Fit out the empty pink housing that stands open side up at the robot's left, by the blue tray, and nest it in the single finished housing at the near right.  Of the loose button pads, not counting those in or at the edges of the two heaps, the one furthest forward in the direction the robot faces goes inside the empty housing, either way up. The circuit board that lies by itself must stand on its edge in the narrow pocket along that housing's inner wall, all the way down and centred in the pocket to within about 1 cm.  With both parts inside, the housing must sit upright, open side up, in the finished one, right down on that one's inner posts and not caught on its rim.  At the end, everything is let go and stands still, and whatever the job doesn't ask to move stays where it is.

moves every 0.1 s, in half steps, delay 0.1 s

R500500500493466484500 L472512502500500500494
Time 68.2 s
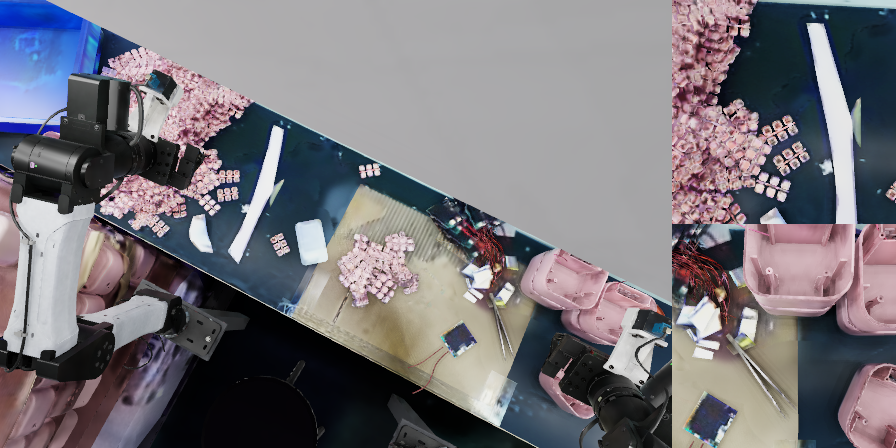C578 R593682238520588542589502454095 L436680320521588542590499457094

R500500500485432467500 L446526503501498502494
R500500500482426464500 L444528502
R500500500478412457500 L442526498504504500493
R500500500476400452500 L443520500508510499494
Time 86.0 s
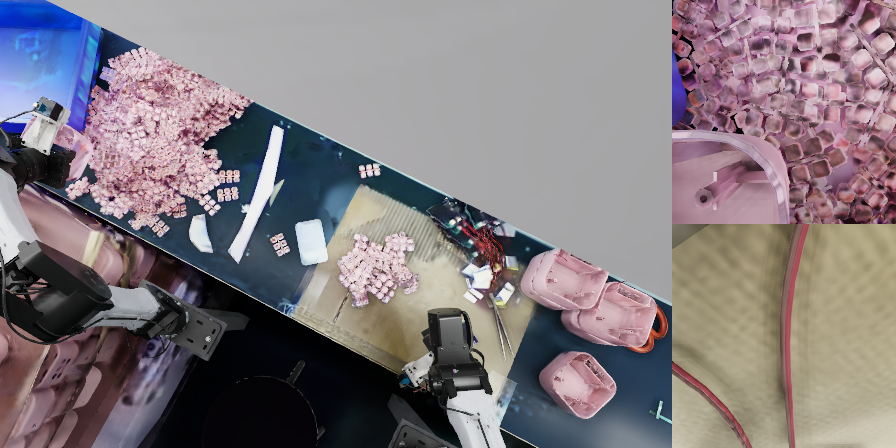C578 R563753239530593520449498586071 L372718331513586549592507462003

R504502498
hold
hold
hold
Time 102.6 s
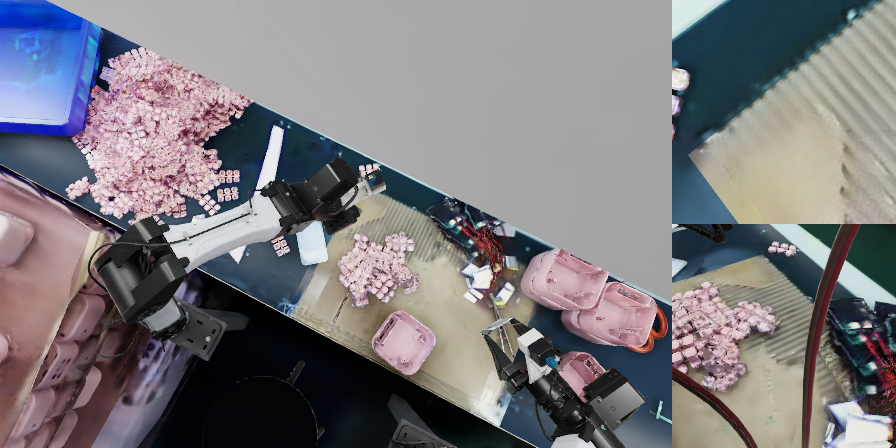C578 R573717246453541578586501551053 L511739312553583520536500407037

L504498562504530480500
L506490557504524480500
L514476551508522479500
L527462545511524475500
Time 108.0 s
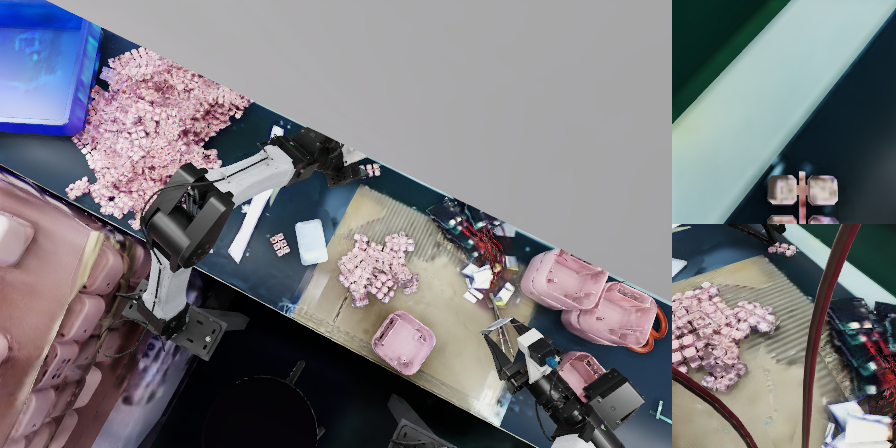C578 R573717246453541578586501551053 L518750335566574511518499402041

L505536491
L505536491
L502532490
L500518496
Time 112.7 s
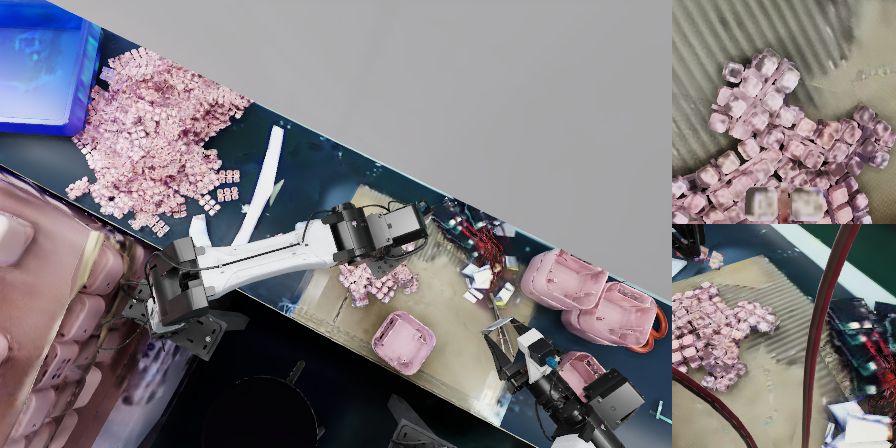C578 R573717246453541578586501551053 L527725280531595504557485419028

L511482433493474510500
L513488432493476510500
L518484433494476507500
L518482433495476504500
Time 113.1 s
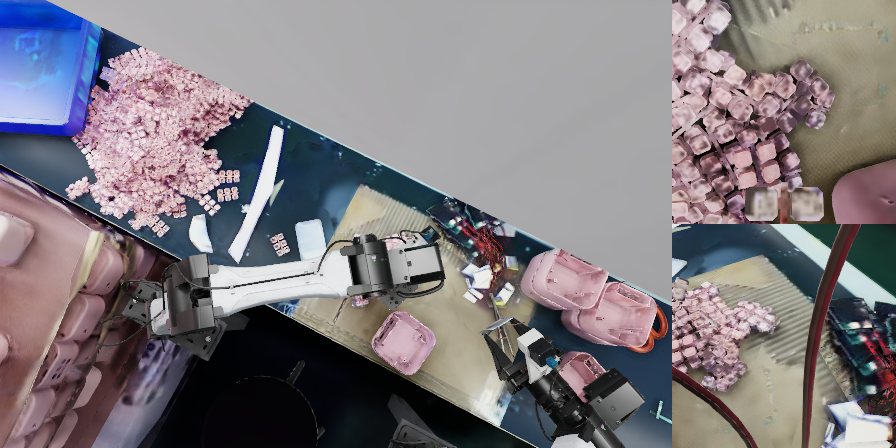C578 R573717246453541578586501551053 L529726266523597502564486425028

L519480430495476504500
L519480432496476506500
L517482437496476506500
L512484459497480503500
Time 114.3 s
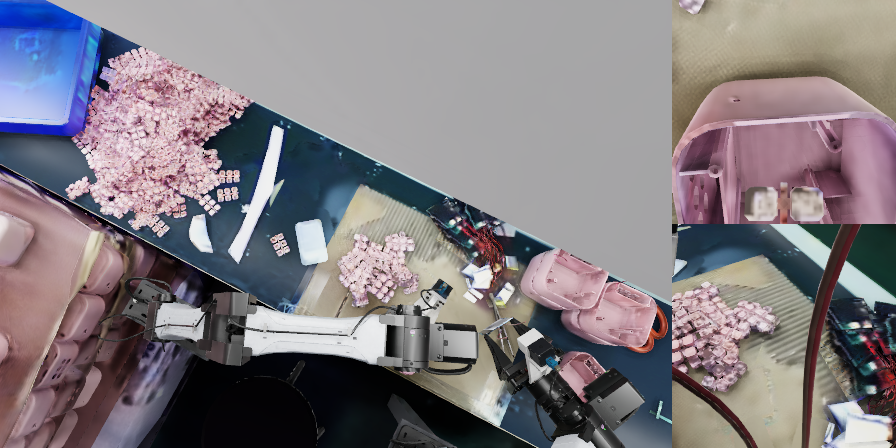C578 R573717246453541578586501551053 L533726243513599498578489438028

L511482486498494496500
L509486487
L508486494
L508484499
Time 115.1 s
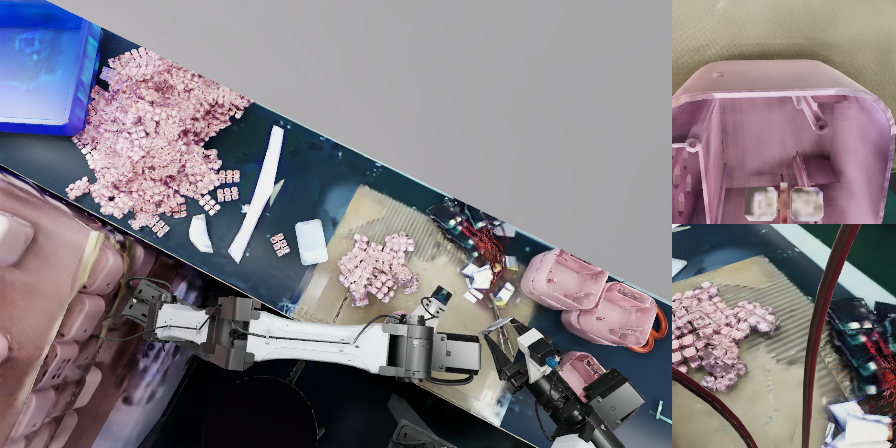C578 R573717246453541578586501551053 L533726240513599498579489440028

L508486503
L504492505
L502496504
L502498504
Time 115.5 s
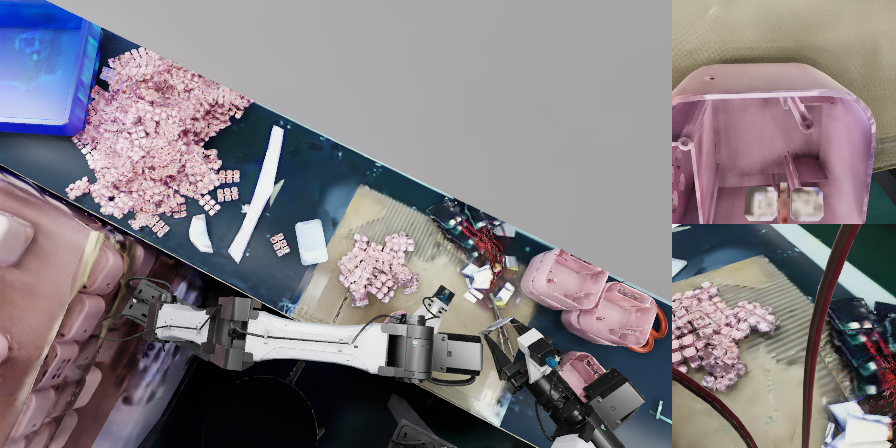C578 R573717246453541578586501551053 L534724240514599498579487440028

hold
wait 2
L500530500501500508500
L500560496501500517500
L498578496502500523500
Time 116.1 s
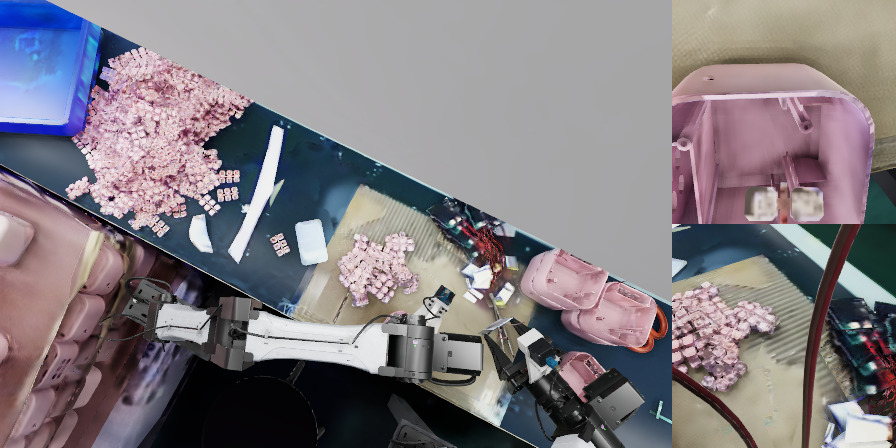C578 R573717246453541578586501551053 L535727240513599498579489440028

L495578498502500523500
L491546500501500517500
L494528501501500508500
L496520500
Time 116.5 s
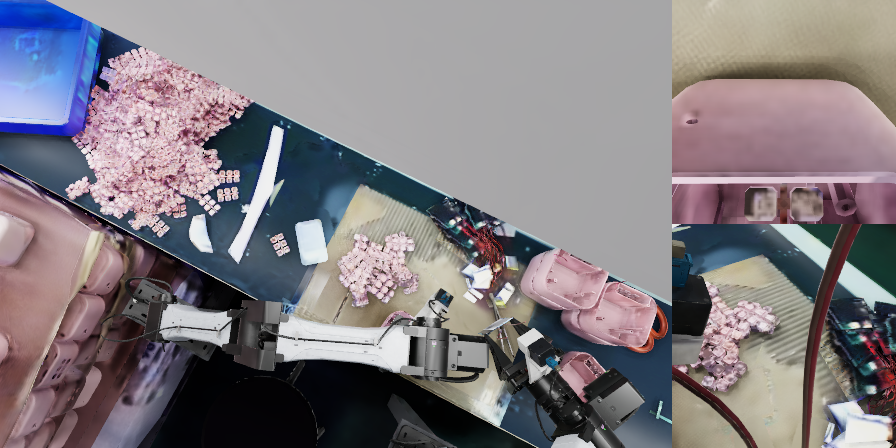C578 R573717246453541578586501551053 L534738240502600499580498440028

L496526500501500502500
L497524499
L504514498
L504514500
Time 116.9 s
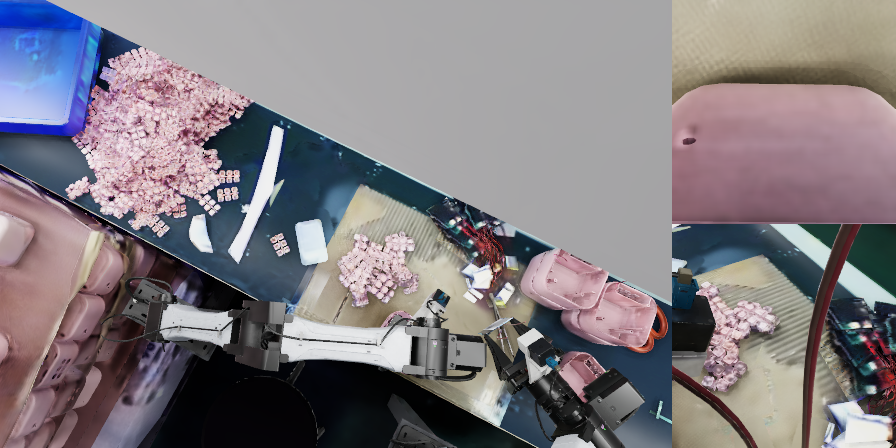C578 R573717246453541578586501551053 L534741240500600499580500440028

L500520500
L499520498
L502518499
L502516499
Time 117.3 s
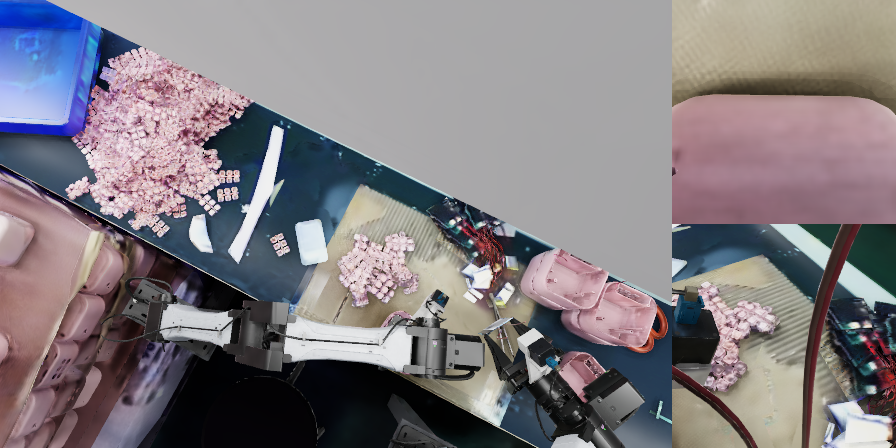C578 R573717246453541578586501551053 L534745240500600499580500440028

L500512500
L500504500
L502496499
L500496500
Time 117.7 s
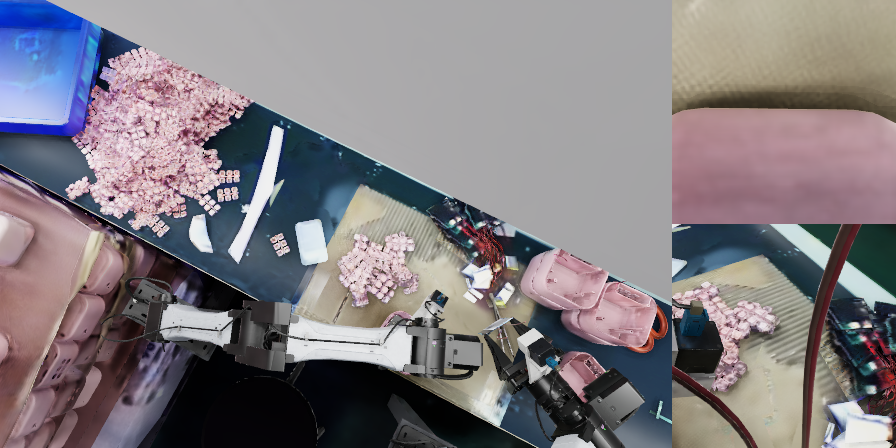C578 R573717246453541578586501551053 L534747240500600500580500440028

L499494498
L497494499
L497494499
L497494499
L497492499
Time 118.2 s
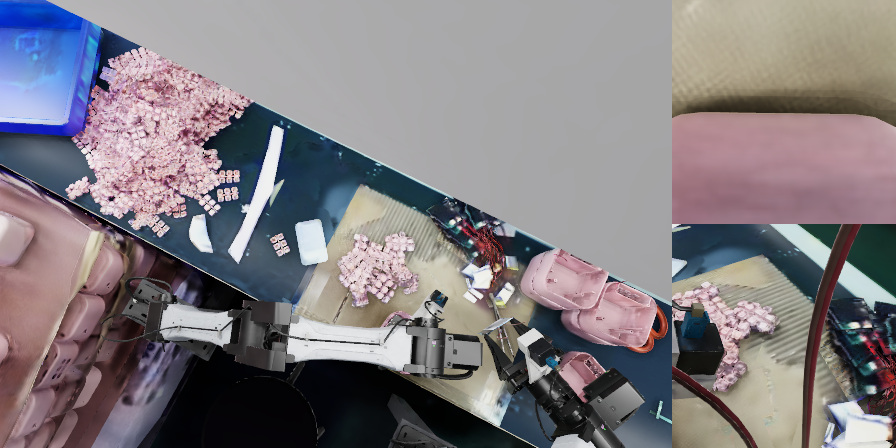C578 R573717246453541578586501551053 L534747240500600500580500440028

L499492498
L499492498
L497492499
L497492499
L497492499
L500494500
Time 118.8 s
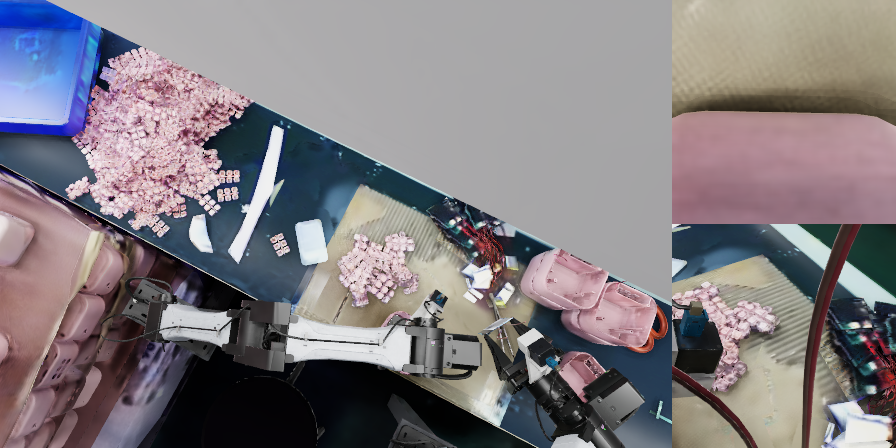C578 R573717246453541578586501551053 L534747240501600500580499440028

L500496500
hold
hold
hold
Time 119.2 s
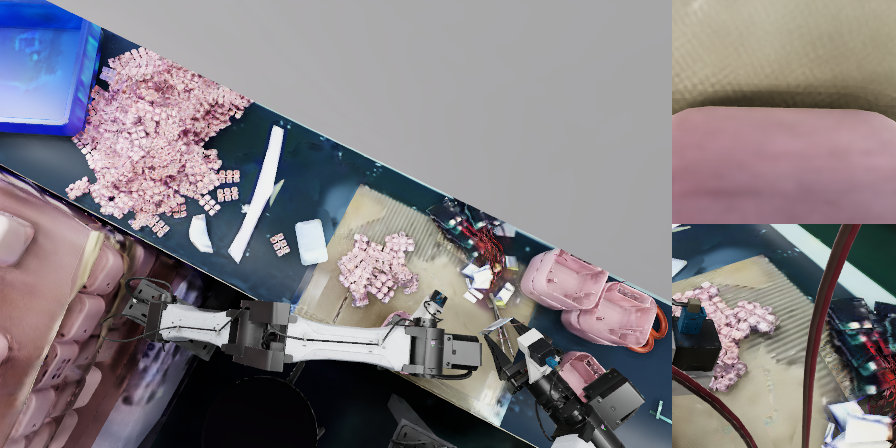C578 R573717246453541578586501551053 L534747240500600500580499440028

hold
L502498499500500500514
L502498499500500500508
hold
hold
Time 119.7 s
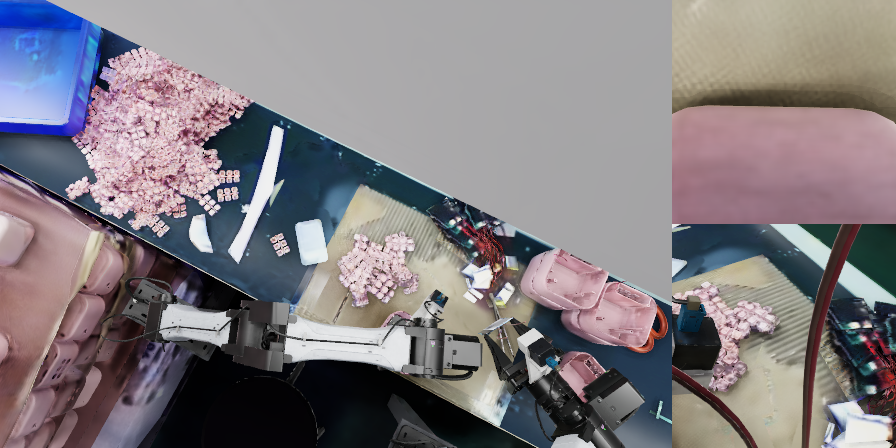C578 R573717246453541578586501551053 L534746240501600500580499440036

hold
hold
hold
L503472501499500498500
L503444501498500496500
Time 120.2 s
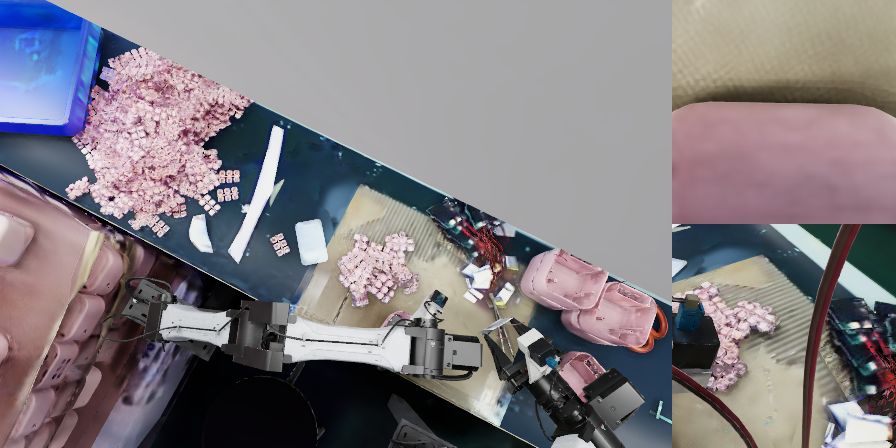C578 R573717246453541578586501551053 L534745240501600500580499440036

L500420500499500494500
L494440501
L480438505499504489500
L475428507498506477500
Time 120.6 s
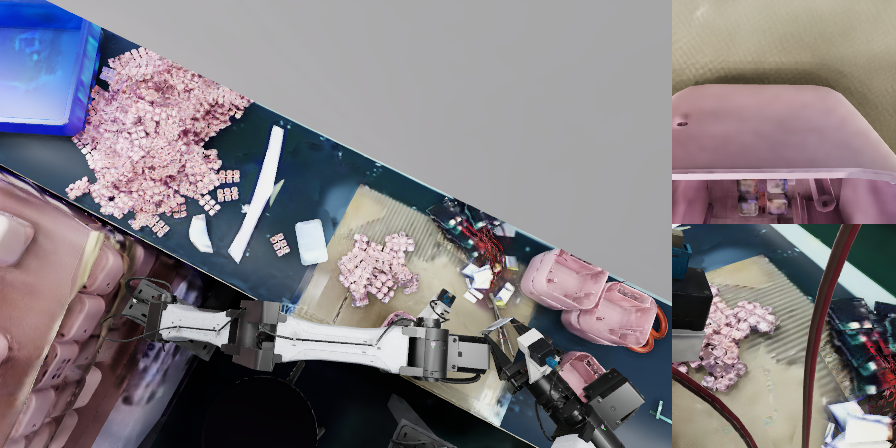C578 R573717246453541578586501551053 L535735239505600499580495440036

L478432505499506474500
L486436508501514460500
L486458513503520454500
L472482520507528453500
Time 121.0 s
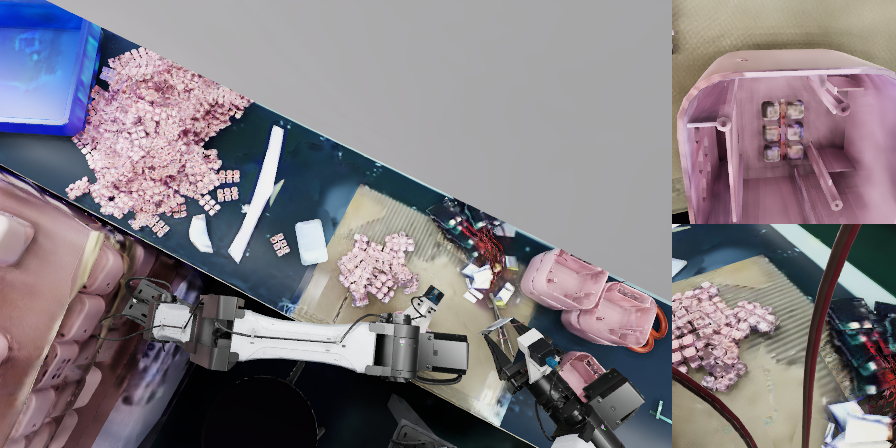C578 R573717246453541578586501551053 L526725241517599498576486436036

L479476521506530447500
R471500498500492500500 L496468520507530442500
R440498494500484500500 L504466518507528444500
R430498492500484500500 L513472518507524453500
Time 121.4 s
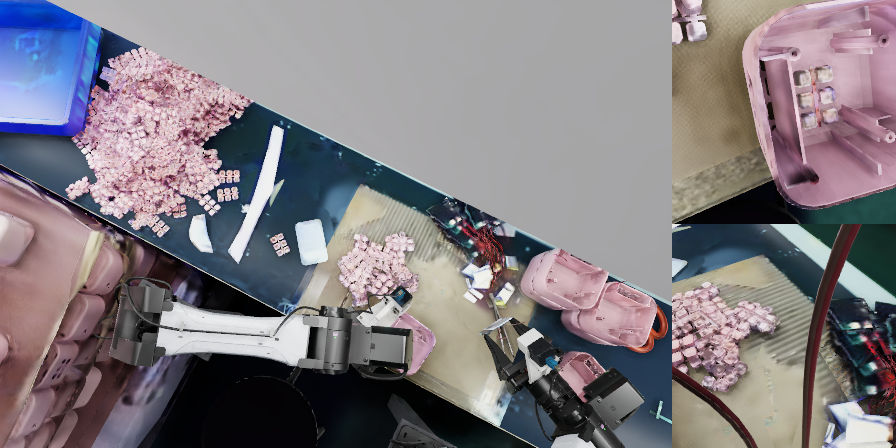C578 R571717247451541577585500553053 L516722242535593497561474425036

R419498491500482500500 L506476519506522455500
R416500490498482501500 L498478519506524455500
R426502492496484502500 L493480514506522460500
R427502494496484502500 L493472514505522458500
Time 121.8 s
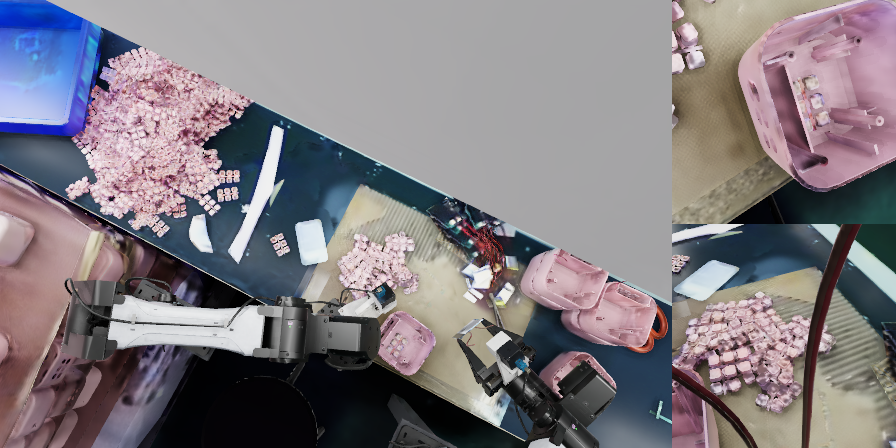C578 R557717245442540571577500563053 L511720245550587495549468419036

R425504495498484501500 L496468511503524454500
R431506494497486499500 L494476511504522461500
R432504496497486499500 L490474511505524458500
R434502499497486499500 L492470510505526458500
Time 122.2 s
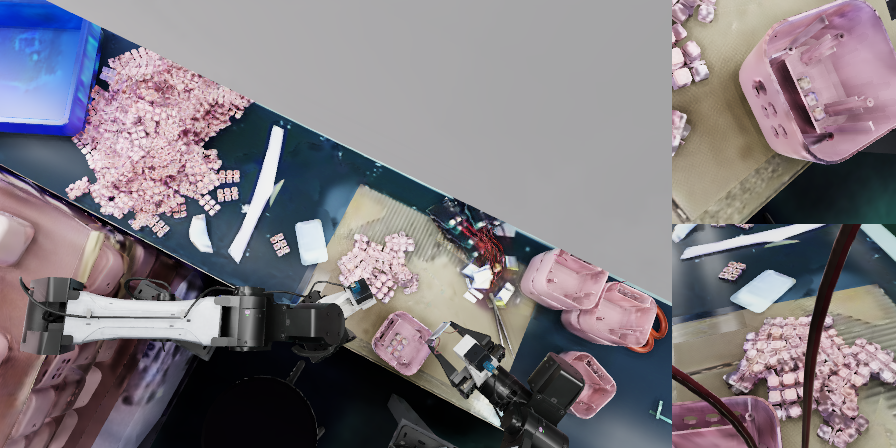C578 R544717243434540564570500572053 L506716248562578492536463415036

R436504500497488499500 L491474509504524461500
R446504503497492499500 L503476503504520470500
R458504508499496498500 L516482497503514477500
R466506511 L520490495501510484500
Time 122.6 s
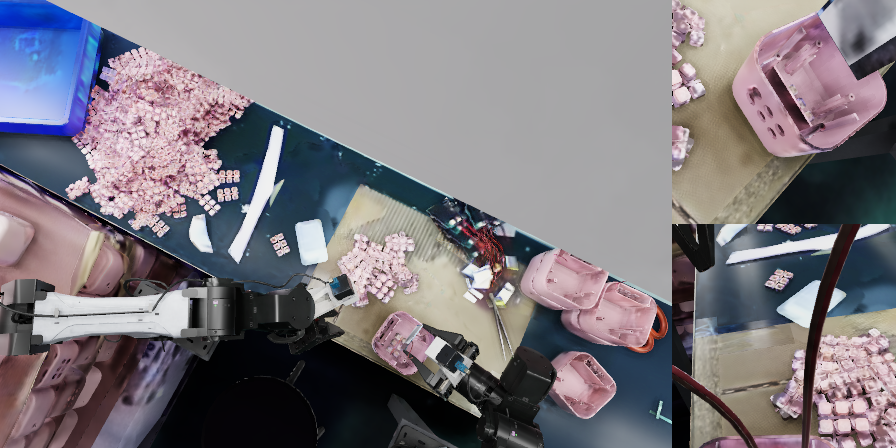C578 R533717242428540556562502579053 L502713249570570488524460411036

R471506513501500497500 L517496499501506488500
R482502515 L515498500499504489500
R490502518505504496500 L513498500499504489500
R493506519505506496500 L513496500500502491500
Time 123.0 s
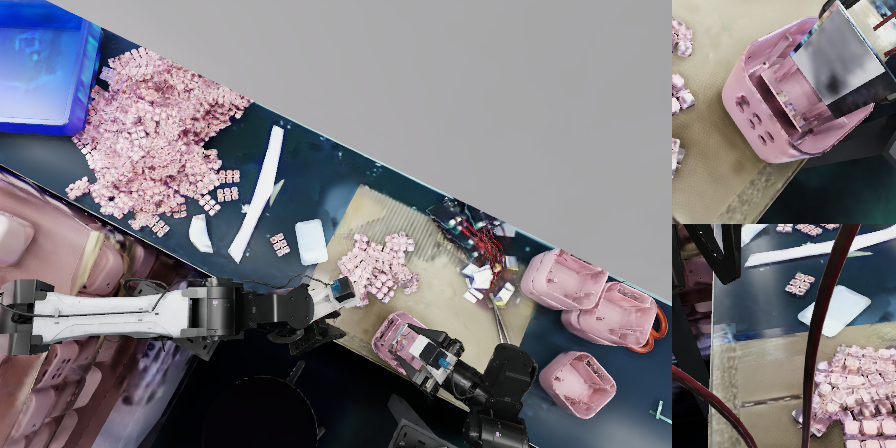C578 R528718243426541554560503580053 L503714249572569486522460411036

R492510517503504497500 L512494501501502493500
R491508519504504498500 L509492500
R492508521504504498500 L504496500
R493508519505504498500
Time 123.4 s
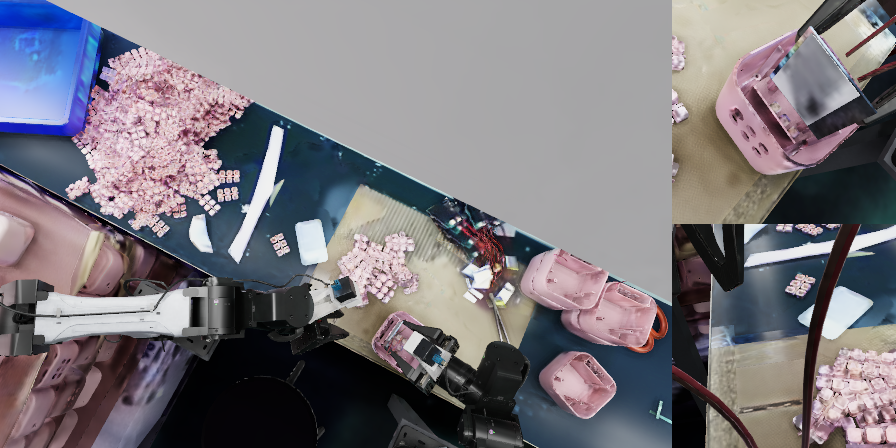C578 R526719244426541553560503580053 L505712248574566486519459411036

R498504514505506498500
R501500513505506498500 L498504501
R503498512505504496500
R502496510505504496500
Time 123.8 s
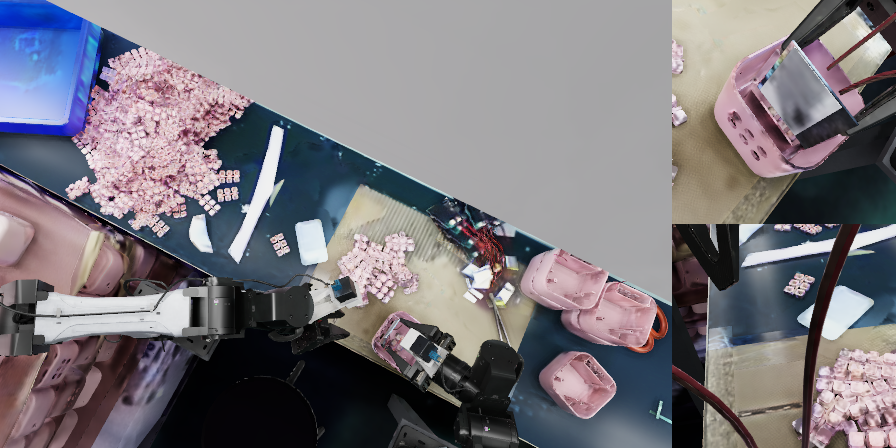C578 R526720245426541554560504580053 L505712249574566486519459411036

R501496508505502496500
R501496508505502498500
R502496505
R502498504
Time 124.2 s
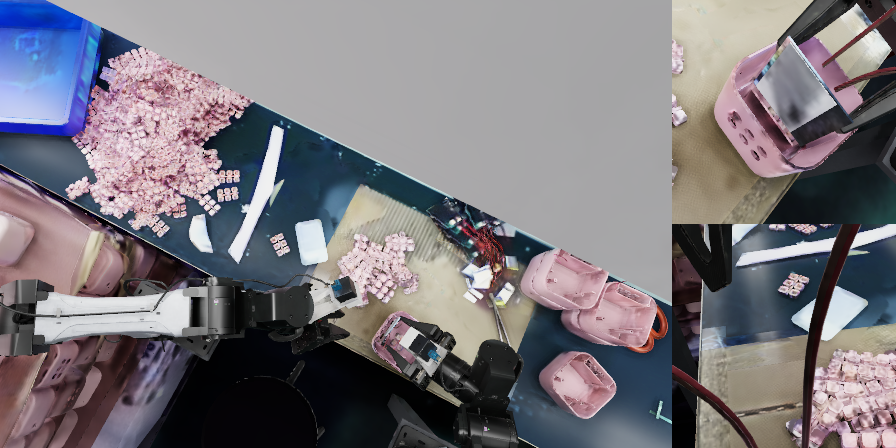C578 R526720246428541555561501579053 L505712249574566486519459411036

hold
hold
hold
hold
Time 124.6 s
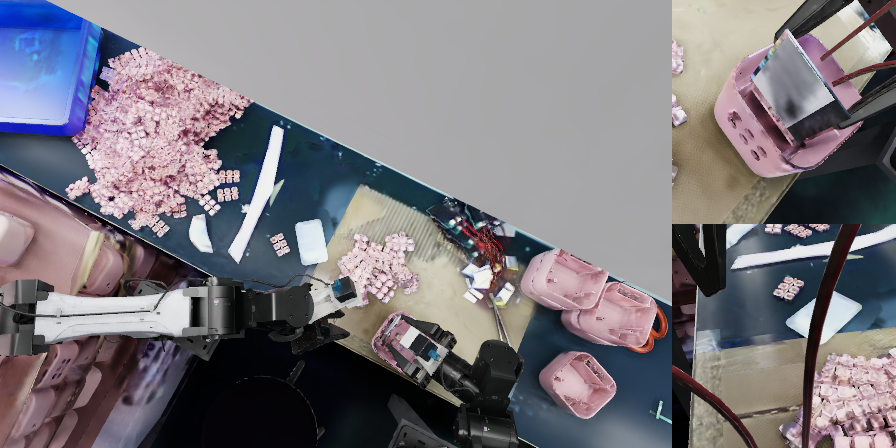C578 R526720246428541556561500579053 L505712249574566486519459411036

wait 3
R499506498
R498512496
R498510496
R499510498
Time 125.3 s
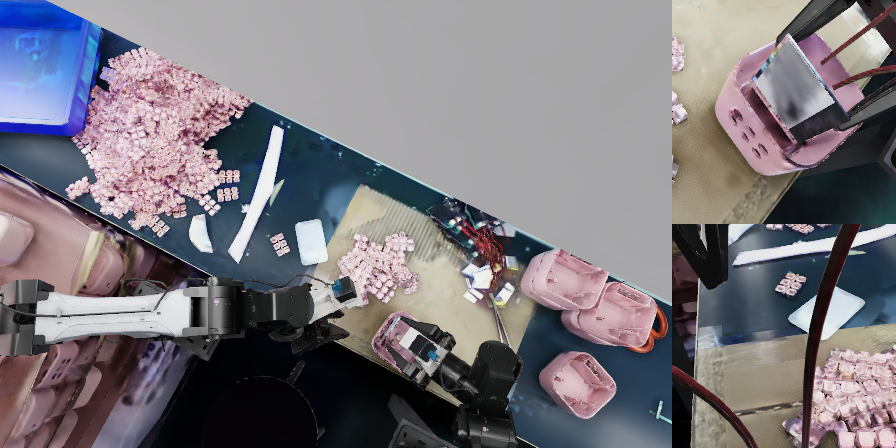C578 R526722245428541555561501579053 L504713249574566486519460411036

R500510500
R500508500
R500504500
hold
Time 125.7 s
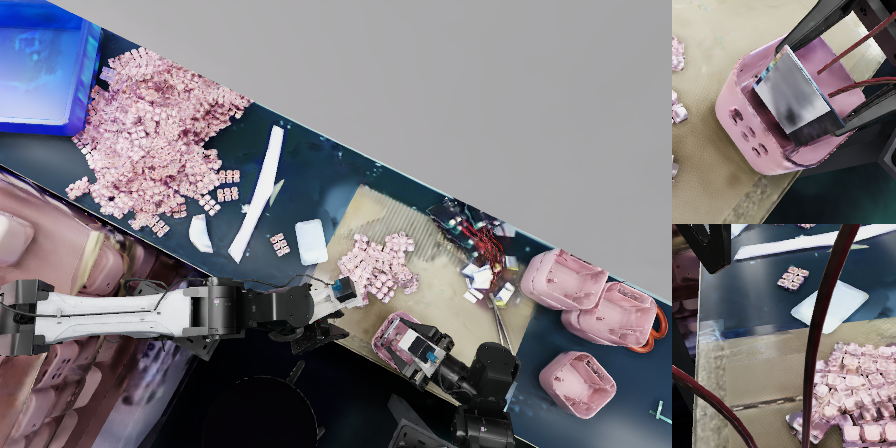C578 R526723245428541556561501579053 L504713249574566486519460411036

hold
hold
R499504503
R499508503
R501514502
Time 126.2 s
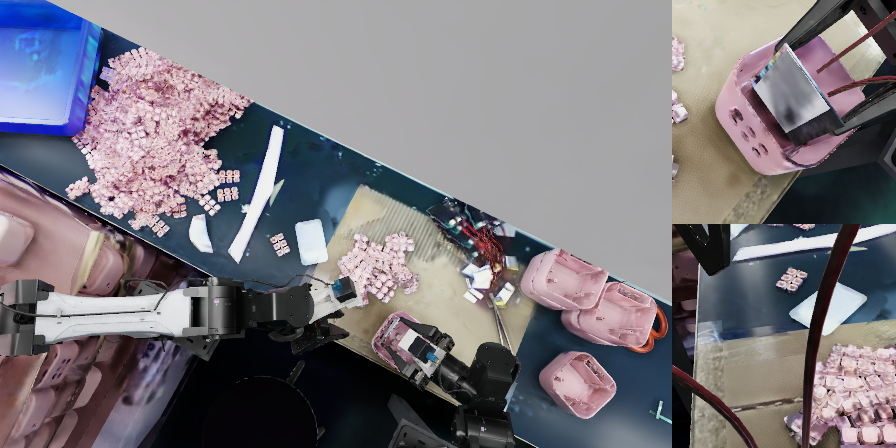C578 R526723245428541556561500579053 L504713249574566486519460411036

R501518502
R501516502
R501516502
R501516502
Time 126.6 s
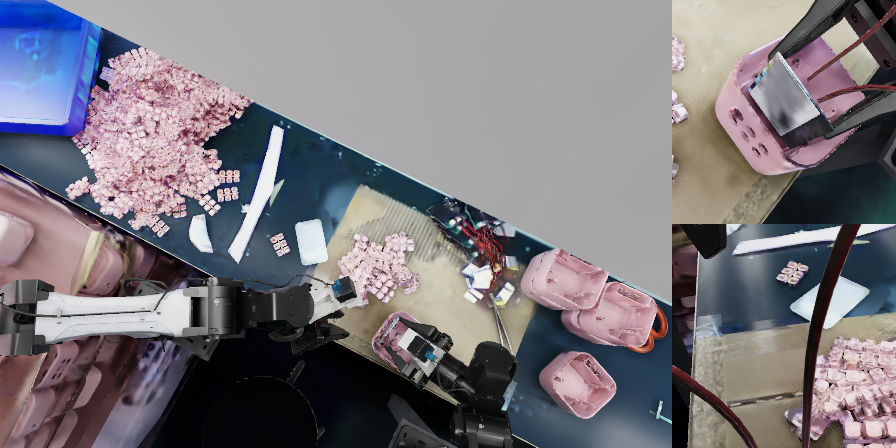C578 R526726245428541556561501579053 L504713249574566486519460411036

R501514502
R501516502
R501516502
R501516502
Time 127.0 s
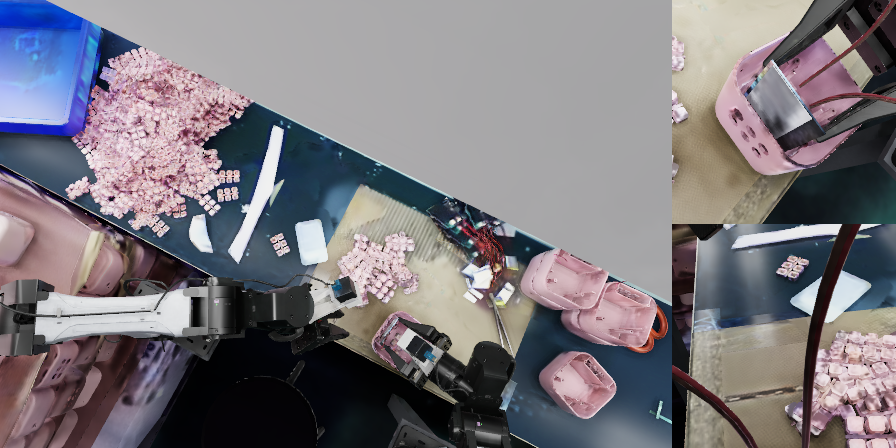C578 R526729245428541556561501579053 L504713249574566486519460411036

R501516502
R500514504
R499514503
R501514502
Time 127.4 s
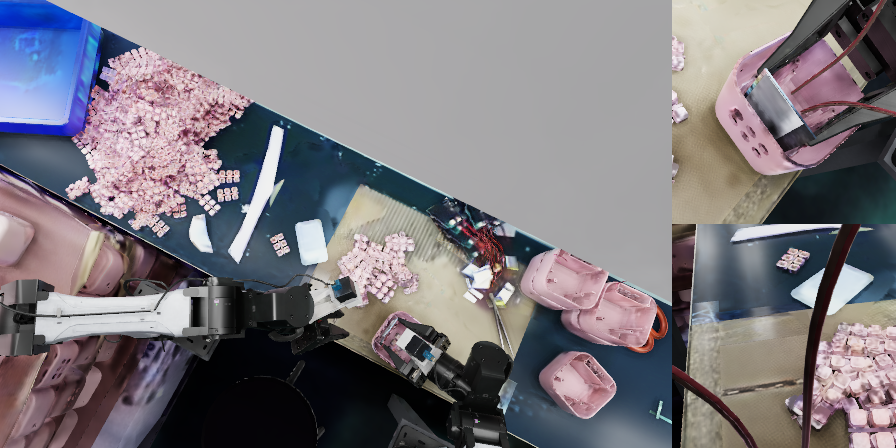C578 R526731245428541556561501579053 L504713249574566486519460411036

R501516502
R501514502
R501510502
R500502504
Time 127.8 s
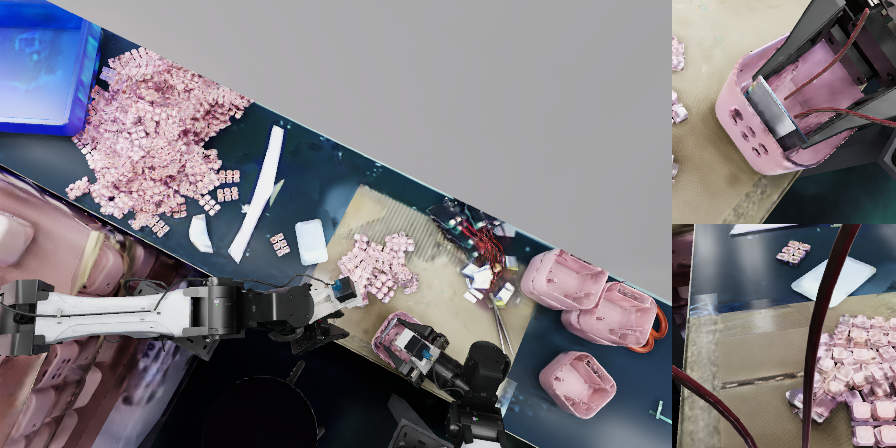C578 R526733245428541556561501579053 L504713249574566486519460411036

R501500502
hold
hold
hold
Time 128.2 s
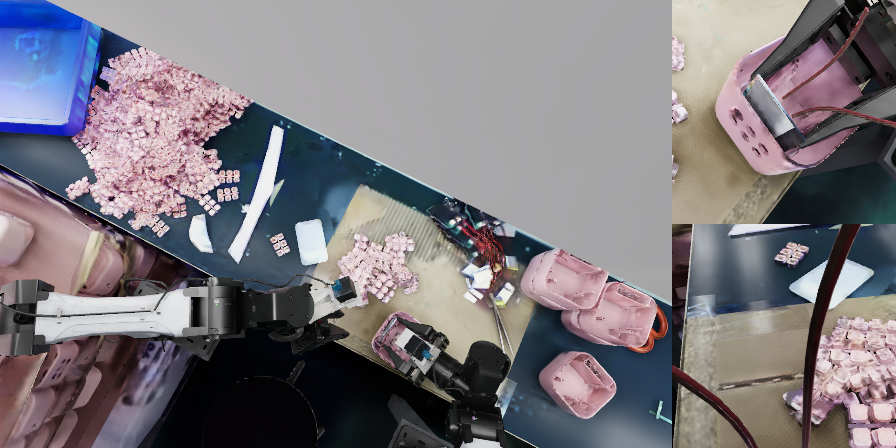C578 R526733245428541556561500579053 L504713249574566486519460411036

R500502500498500501514
R500502500500500500511
R500500500500500500506
hold
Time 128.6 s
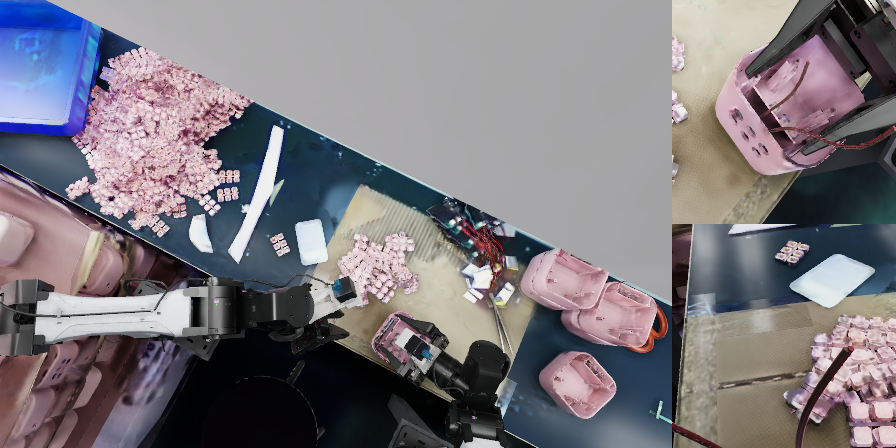C578 R526733245428541556561501579065 L504713249574566486519460411036

hold
hold
R519488485497504499500
R539474469496506500500
R541470464487518500500
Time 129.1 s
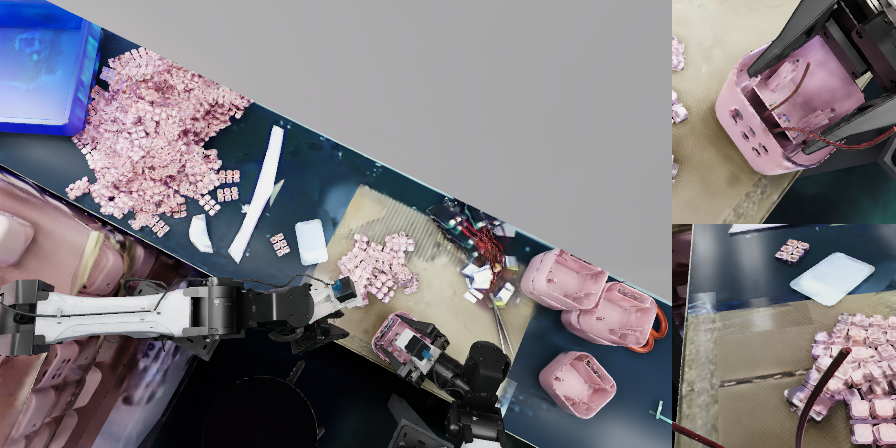C578 R529733244430542558564501577065 L504713249574566486519460411036

R527470463477524502500
R510484465469530503495
R514496472460540503495
R514502478455546503494
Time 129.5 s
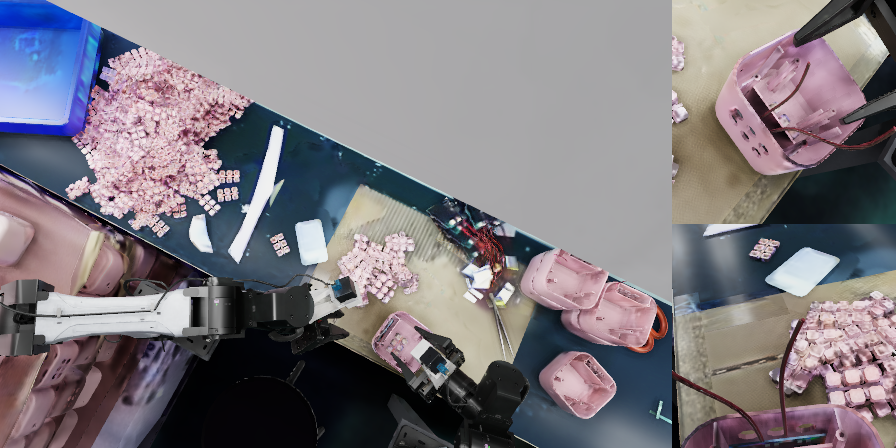C578 R532728239438545564573505568061 L504713249574566486519460411036

R519502485454550501495
R523500487456554500494
R526500490458556499500
R528498489460558499495
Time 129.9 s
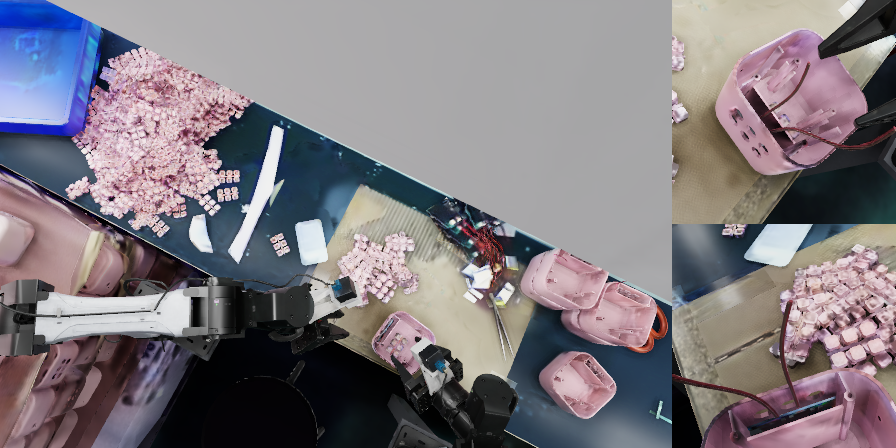C578 R532727237450556565584516551054 L504713249574566486519460411036

R529498491460560499500
R532496492463562497495
R532492492465562496500
R534492493464562494500
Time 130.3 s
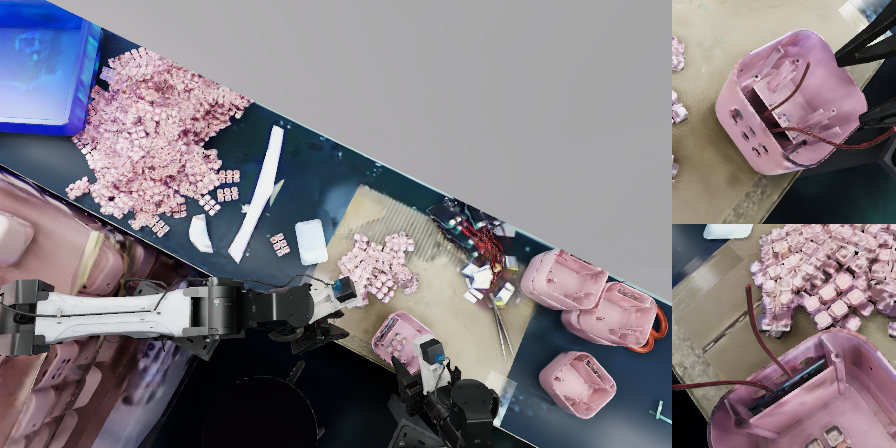C578 R532726235464569563593523528048 L504713249574566486519460411036

R534492493466562493500
R536492492468562493495
R533490491471562494495
R533488490471562494494
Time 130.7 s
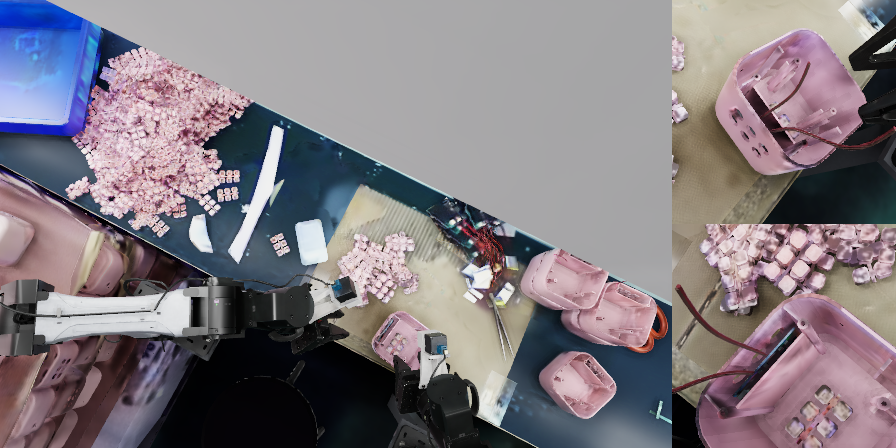C578 R533726233478581555597525502044 L504713249574566486519460411036

R533486490471560494500
R532484488473560493495
R530484484473558493500
R528486480472556491500
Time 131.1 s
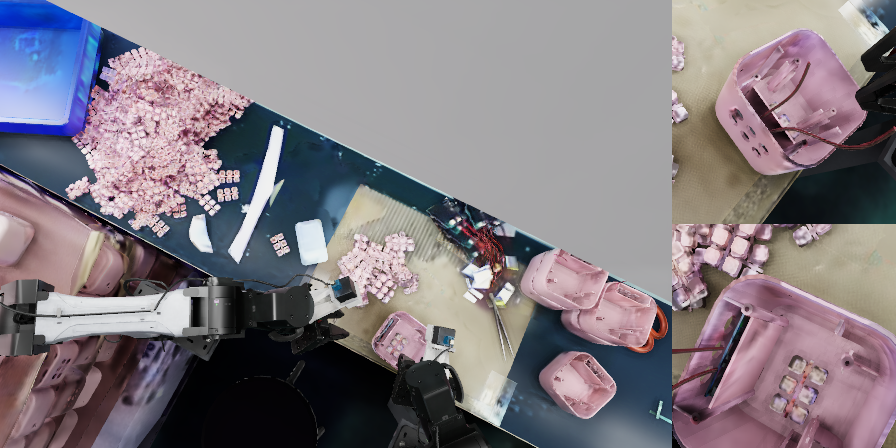C578 R535726232492590543594521473038 L504713249574566486519460411036

R528484480472556491500
R528484480472556491495
R527484477471554489495
R524486480480540489500
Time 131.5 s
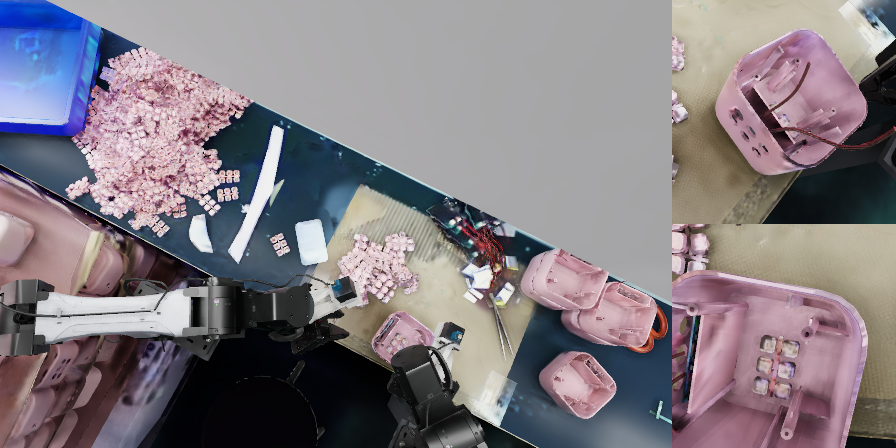C578 R536725231502596529584514448034 L504713249574566486519460411036

R521488484489524490500
R522490486496514491500
R518488492500508491500
R517488494500506491500
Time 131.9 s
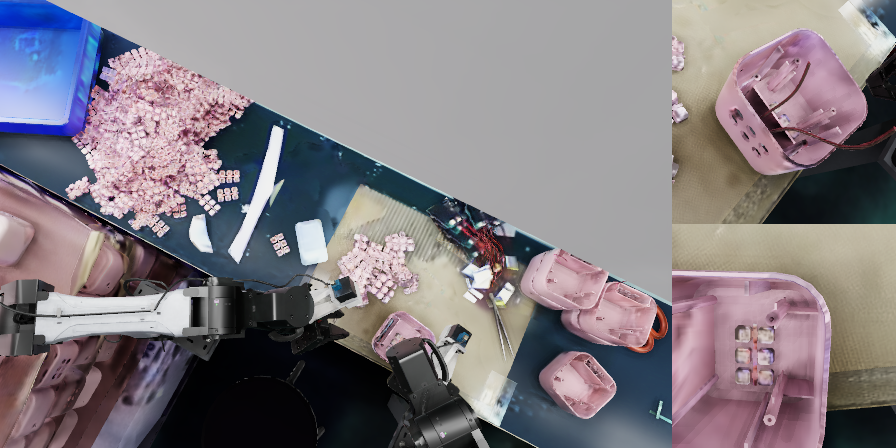C578 R537725229505597523579510440034 L504713249574566486519460411036

R516488497502504490500
R513488499501502493500
R509490500
R504494500
